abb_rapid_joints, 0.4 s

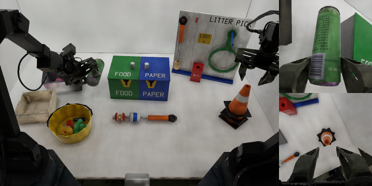R joints -17 -16 36 -3 55 14, 296 -380 219, 22 -11 -97, -48 -88 -1, 47. L joints -3 16 37 -94 21 67, 440 195 110, 56 -37 -74, 11 -85 52, 50. Camera -257 -6 697, 72 1 -70, 1 -100 0
T_ROB_R: MoveAbsJ [-17.1,-16.5,35.9,-3.0,55.2,13.9], vmax, fine, tool0;
T_ROB_R: g_MoveTo 47.1;
T_ROB_L: MoveAbsJ [-2.8,15.6,37.5,-94.5,21.3,67.2], vmax, fine, tool0;
T_ROB_L: g_MoveTo 50.3;

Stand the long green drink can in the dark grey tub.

T_ROB_R: g_MoveTo 47.6;
T_ROB_L: MoveAbsJ [0.3,10.3,31.8,-63.5,26.9,26.8], vmax, fine, tool0;
T_ROB_L: g_MoveTo 44.5;
